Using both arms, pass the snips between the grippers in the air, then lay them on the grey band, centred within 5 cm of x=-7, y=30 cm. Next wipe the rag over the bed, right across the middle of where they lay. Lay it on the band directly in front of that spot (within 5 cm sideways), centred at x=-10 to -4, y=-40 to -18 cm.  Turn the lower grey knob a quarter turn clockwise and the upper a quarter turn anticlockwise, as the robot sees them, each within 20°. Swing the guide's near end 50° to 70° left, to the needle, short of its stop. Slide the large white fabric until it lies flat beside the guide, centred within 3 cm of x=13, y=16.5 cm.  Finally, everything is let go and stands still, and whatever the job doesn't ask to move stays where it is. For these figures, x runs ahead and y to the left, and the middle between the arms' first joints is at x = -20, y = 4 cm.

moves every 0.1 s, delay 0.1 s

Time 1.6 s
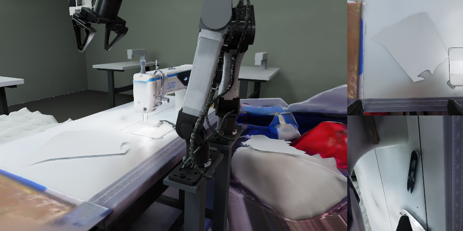C516 R534557519456577547559563451000 L449506420461589523546497589094

R500516512499513510500
R501490518507507506500
R501488514507504504500
R500492508504502503500
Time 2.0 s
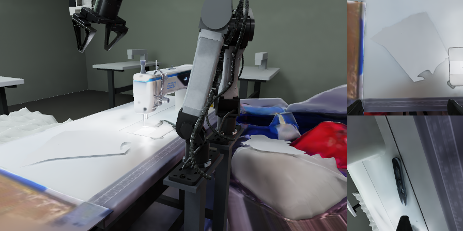C516 R534566521457576549546565439000 L449506420461589523546497589094

R499494504502501502500
R499496502
R499497501
R500498500
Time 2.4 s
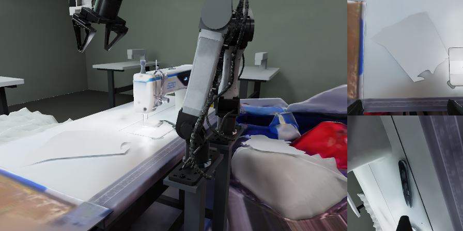C516 R534565522456574551543567440000 L449506420461589523546497589094

hold
hold
hold
hold
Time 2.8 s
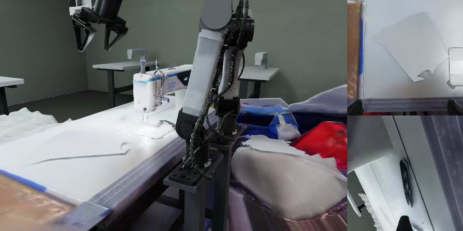C516 R534564522456574551543568440000 L449506420461589523546497589094

R488506507502497500500
R476512514504495501500
R476513514503495500500
R475518516504497500500
R475518520506498499500
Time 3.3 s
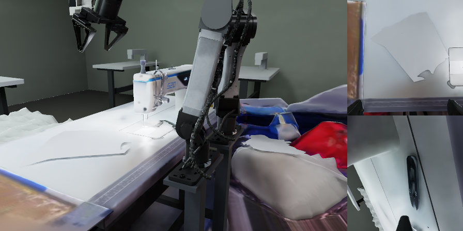C516 R528567525451572550545570444000 L449506420461589523546497589094

R479516517505498499500
R479516519505498500500
R479513521507499500500
R477514519506498499500
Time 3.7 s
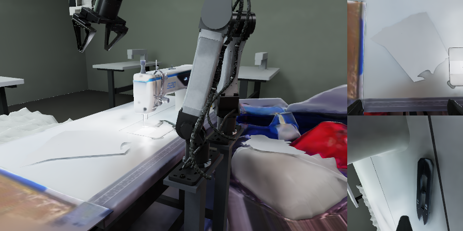C516 R521572530448570550548571449000 L449506420461589523546497589094

R482513516506499499500
R488511516506501499500
R492511515505501499500
R493511511504501499500
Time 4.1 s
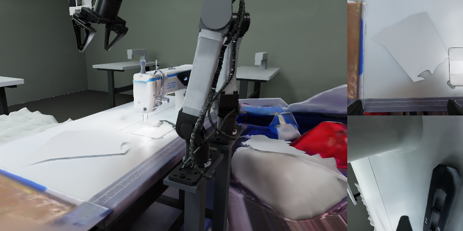C516 R515576533447568550549573452000 L449506420461589523546497589094

R495508509503501499500
R496506507503501499500
R497508505
R498511503
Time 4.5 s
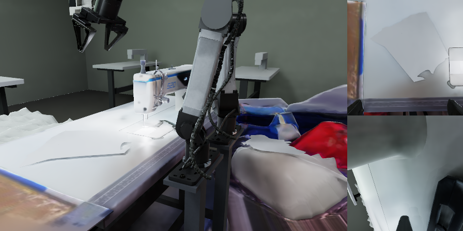C516 R514579535446567551549574454000 L449506420461589523546497589094

R498513502
R499512500
R499509499
R499508498
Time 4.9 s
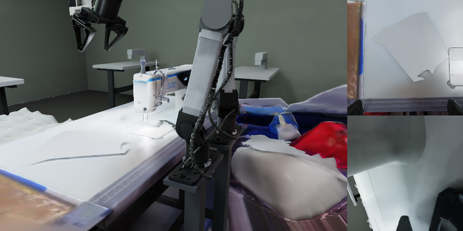C516 R513580537446566552549575455000 L449506420461589523546497589094

R500508497
R500509496
R500509496
R500509495
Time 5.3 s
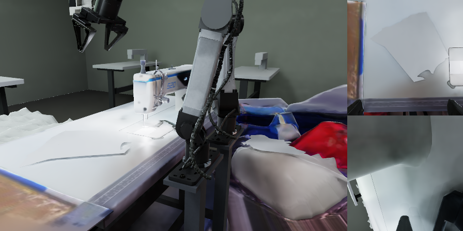C516 R513580537446566553549575456000 L449506420461589523546497589094

R500508495
R501506497
R501503499
R501502499
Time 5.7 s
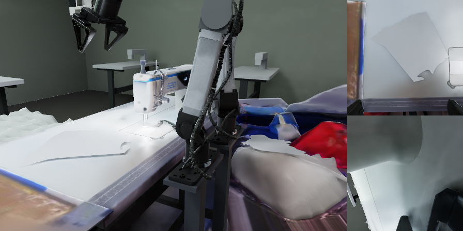C516 R513582536447567553549575455000 L449506420461589523546497589094

R501502498
R500502498
R500502498
R501502498
R501502498
R501502498
R501502498
R500502498
R500502498
R501502498
R500502498
R500502498
R500502498
R500502498
R500502498
R503504496
R506506494
R510505490
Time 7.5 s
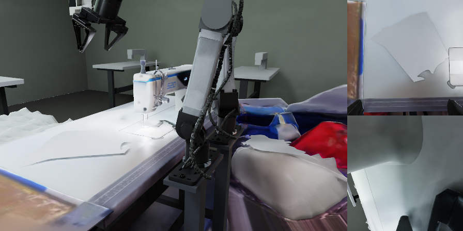C516 R513582536447566553549575456000 L449506420461589523546497589094

R514505486
R521505480
R526504476
R528504474
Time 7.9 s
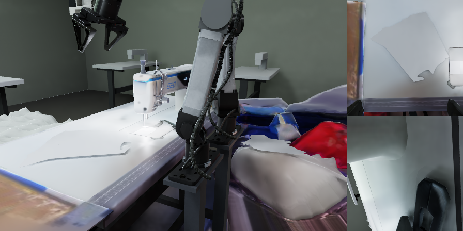C516 R516582533446565554548576456000 L449506420461589523546497589094

R528504474
R527504473498498498500
R526504472498498498500
R516492480496497497500
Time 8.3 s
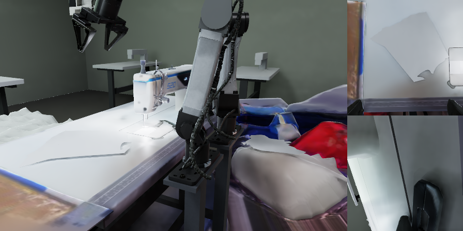C516 R525582526447565555547576455000 L449506420461589523546497589094

R506479489494496496500
R505481496484495490500
R509483505477494485500
R513491505470493481500
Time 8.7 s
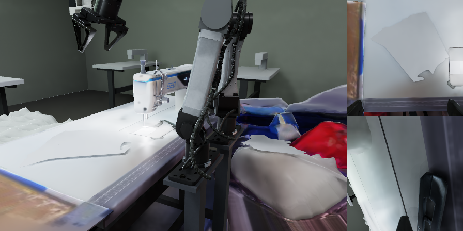C516 R528578523450573547552568448000 L449506420461589523546497589094

R515499496465493479500
R517503489462493478540
R518501487462493478540
R519497489463493478531
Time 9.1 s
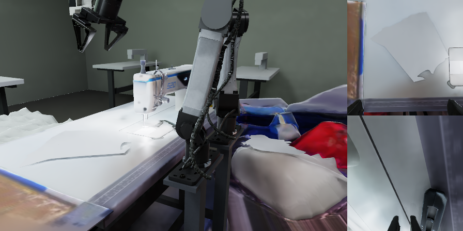C516 R532577527464592515565537434027 L449506420461589523546497589094

R519495490464492478507
R515493488474494484500
R511492486484496491500
R508490485492498496500
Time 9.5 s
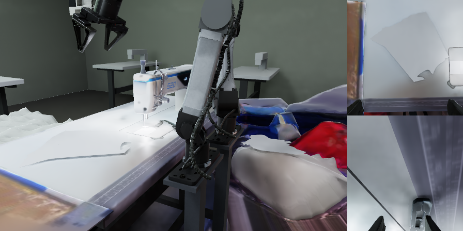C516 R535578528481597484573503432045 L449506420461589523546497589094

R504490493497499498500
R503491500
R502492503
R501492505
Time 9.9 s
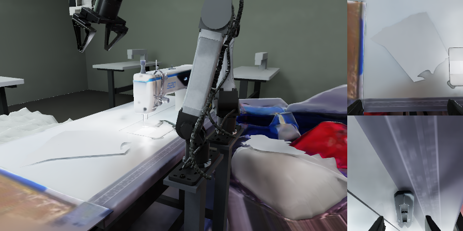C516 R536577524484596477574496433045 L449506420461589523546497589094

R500493506
R500495505
R500496503
R500497502
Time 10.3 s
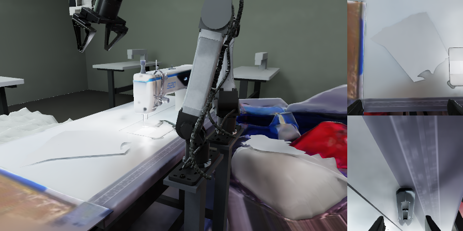C516 R537576525484596477574496433045 L449506420461589523546497589094

R500498502
hold
hold
hold
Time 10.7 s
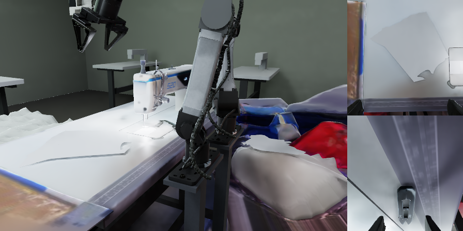C516 R536576525484596478574497433045 L449506420461589523546497589094

R498505499
R497509498
R497512497
R498512496
R497513494
R496513494
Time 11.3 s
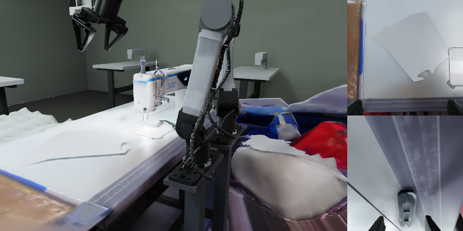C516 R536577525484597480574498433045 L449506420461589523546497589094

R496515493
R495515494
R496514495
R496512495
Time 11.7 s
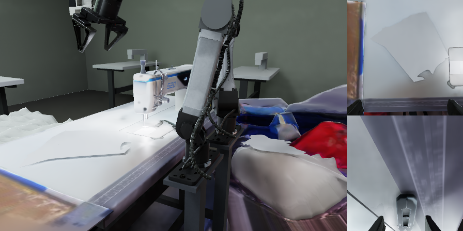C516 R536579524484597480575499434045 L449506420461589523546497589094

R497511495
R497510494497501500500
R498509494497501500500
R498509494497501500500
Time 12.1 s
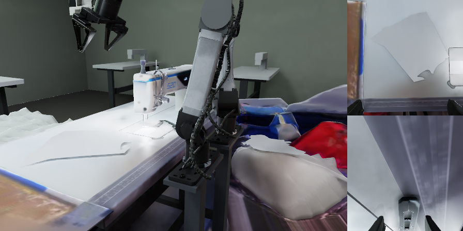C516 R536580524484597481575499434045 L449506420461589523546497589094

R498509494497501500500
R498508494497501500500
R499507496
R499505497
R500502499
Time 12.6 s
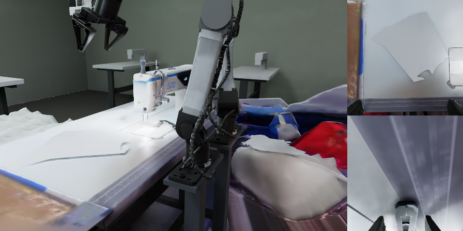C516 R535581523485597479575498434045 L449506420461589523546497589094

hold
hold
R500502499499500500464
R500502498499500500464
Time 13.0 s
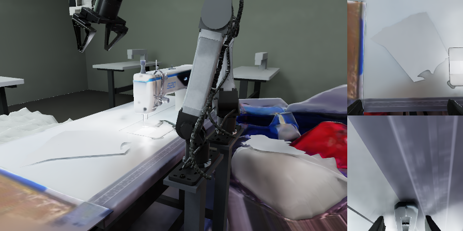C516 R535581523484597479575498433037 L449506420461589523546497589094

R500483491498501500481 L520510510507487493460
R500465485497501500489 L540520521513475487460
R495451473499503502489 L557528529518467482476
R490442467504505504489 L562526529519462482500
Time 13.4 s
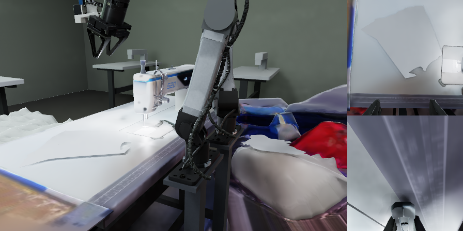C516 R535578521484596477574496433021 L456511425467591525537488592054

R483449454507508506490 L558524528520460482500
R478462442507510508490 L555526529519459481500
R476471434505511509490 L550529531518460480500
R476474435505513510490 L546530534516461479500
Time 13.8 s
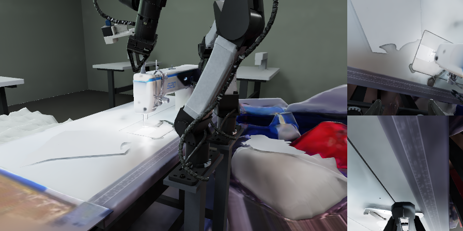C516 R530564507479597488570506429021 L478520436477592532506468595052

R478474438506515509490 L540531536513465478500
R479475438505517509490 L536532538511468477500
R481476440505520508490 L531531546512470475500
R483478442504523508490 L530530554513471472500
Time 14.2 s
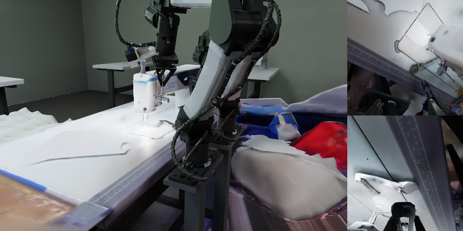C516 R522557486470595501564521426021 L494531447489592537474461589052

R490486462502515505490 L530534549508477474500
R497493484501508503490 L532538540504484477500
R502499504501509500490 L522526524502490484500
R501499506503505500490 L512512512502493490500
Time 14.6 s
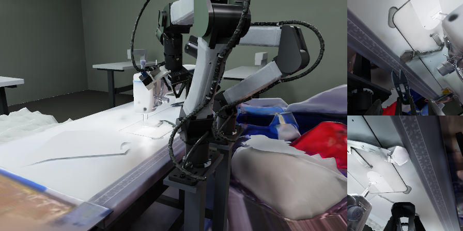C516 R518552472463593505559527424021 L505544460504592540451467581052

R501498505503503501490 L503500506502495495500
R500498505503502501490 L502499501501497497500
R500497505503501501490 L502500498
R499497505503501502490 L502501497
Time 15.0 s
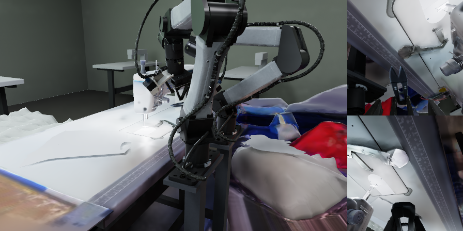C516 R518552472465593506557526422021 L506545463507590542446468578052

R499497504503501502490 L502501497
R499497503503500502490 L501501497
R499498503 L501501497
R499499502 L501501497
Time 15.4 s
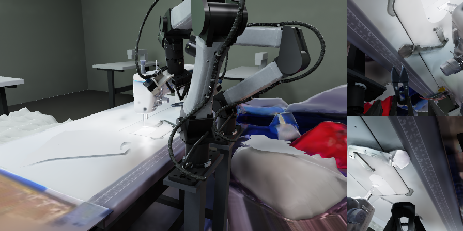C516 R518552473464593507556528422021 L507545463508590542445468577052

R499499501 L500501497
L500501497
L500501498
hold
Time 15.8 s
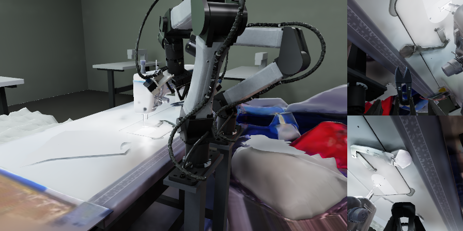C516 R518552473463593508556529423021 L507545463508591542445469578052

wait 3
L501507504
L503513507
L503516510
L502514513
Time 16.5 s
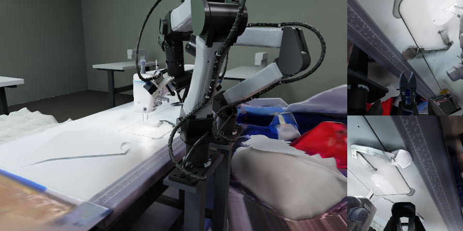C516 R518552473463593508556529423021 L507548462508591541444471578052

L501509513
L501508512
L500508511
L501510510
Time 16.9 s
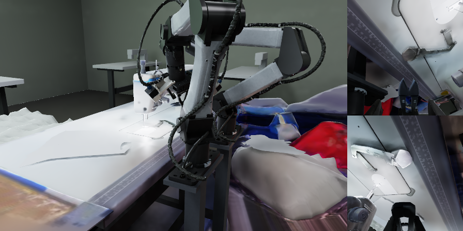C516 R518552473463593508556529423021 L508551464509591541444470577052

L500510510
L500510510
L500508509
L500506508
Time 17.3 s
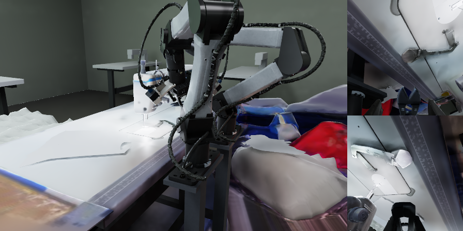C516 R518552473463593508556529423021 L508553465509591541444470577052

L499504506
L499503506500500502489
L499503505500500502489
L499503504500500502494
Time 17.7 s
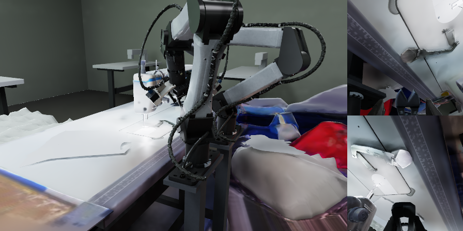C516 R518552473463593508556529423021 L508554466509590542444470577044

L499502503
L499501502
hold
L500501501500500500468
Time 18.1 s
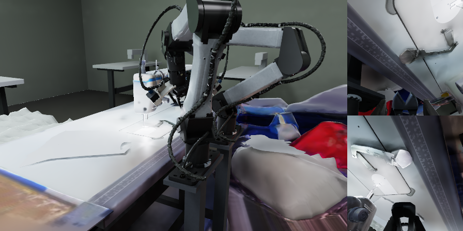C516 R518552473463593508556529423021 L508555467508590542445469577041

L500500500500500500468
L500500500500500500484
L500500500500500500487
L500500500500500500487
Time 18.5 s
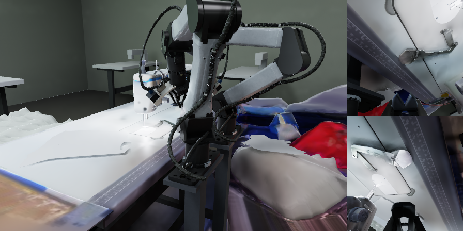C516 R518552473463593508556529423021 L508555467508590542445469577024

L500500500500500500487
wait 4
R500500500499500500528
R500500501500501500528
R500500499499500500519
R500501498499498499500
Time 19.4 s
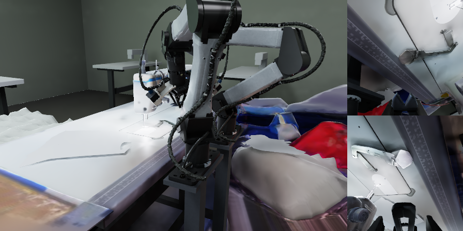C516 R518552473463593509556530423047 L508555467508590542445469577024

R515491503500492500500
R530482509501486500500 L501500499
R537479536512475498517 L487498483499502499490
R531481553522460495517 L474495467498503499490
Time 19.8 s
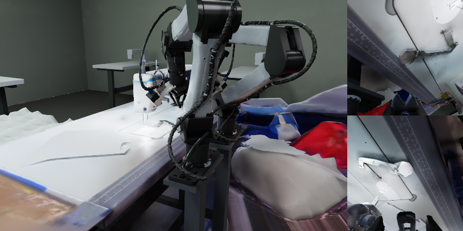C516 R525550479466593512553530420051 L508555467508591542445469577024

R524490572531448492509 L466495445497500497490
R524493592538447490500 L471496432496498496490
R524496606545449488500 L481501423494496495490
R523497611548453486500 L488505420493495493490
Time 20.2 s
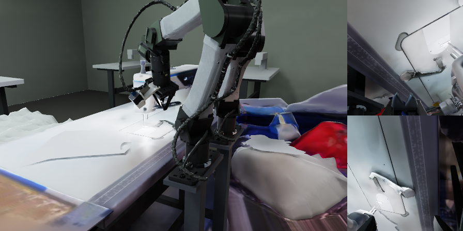C516 R535549498468593517578536448064 L493554452503591540436470571024

R522500610549461484500 L490509420493495492490
R523499611549469483500 L490511422494496492490
R523502611550477482500 L491515424495498493490
R524506610549483481500 L490518426496499493490
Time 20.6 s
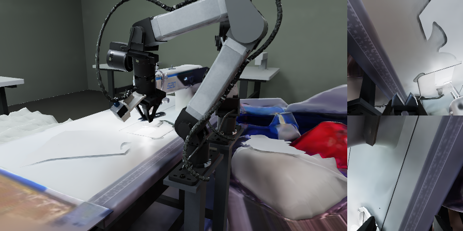C516 R543554527472587541594534493064 L483557425501594533422480559024

R525510606549489480500 L491524426496500492490
R528509606550492480500 L490527426496501492490
R528508603551494480500 L489528427496500492490
R529505601551495480500 L484528426495499494490
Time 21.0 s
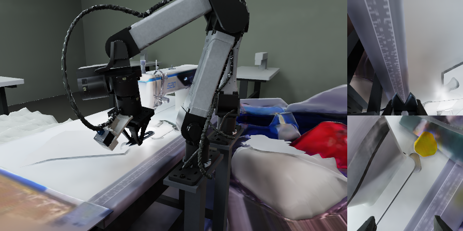C516 R550566553478572566598516515064 L479566400509595530413493548024

R519500570536496487500 L481529443495500499490
R511495540522498493500 L482532460496500502490
R506481523514499497500 L490528480497502503490
R504481516510500499500 L494525491499501502490
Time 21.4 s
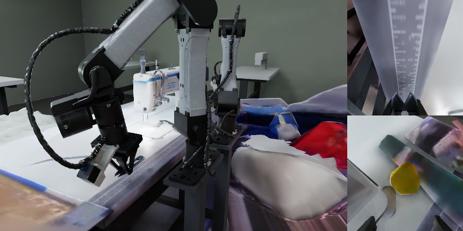C516 R555576569483557580598501521064 L474577384512595528410499544024

R503487511506500500500 L501515497
R503489510505500501500 L503507500501500499490
R503489510505500501500 L504501500501500499524
R502489510505500501500 L505499501502500498524
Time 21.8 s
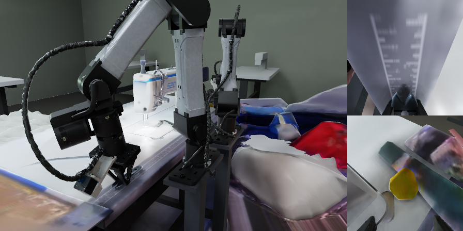C516 R555575569483556581598499521064 L473582383511596527411498545026

R501489510505500501500 L505499501502500498517
R501489510505500501500 L506499501502500497500
R501490509504500501500 L506499501502500497500
R501493506503500501500 L506499501502500497500
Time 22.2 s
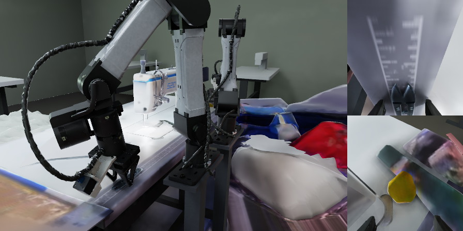C516 R556573571483554583598499521064 L473582383510596527411497545046

R500498503 L506499501502500497500
L506499501501501497500
R499502499 L504499501
R499503499 L502499501
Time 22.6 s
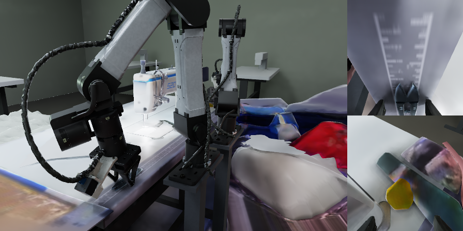C516 R556571572483551584598498521064 L474582383512595528410498544046

R499503499
R499503499
R500503499
R500503499
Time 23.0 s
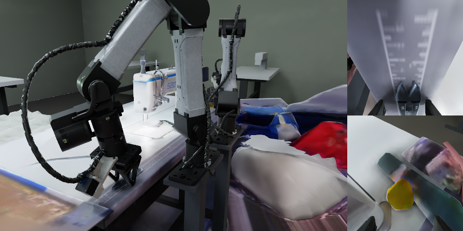C516 R556571572483551584598499521064 L475582383513595528411499545046

R500502499
hold
hold
L498499499
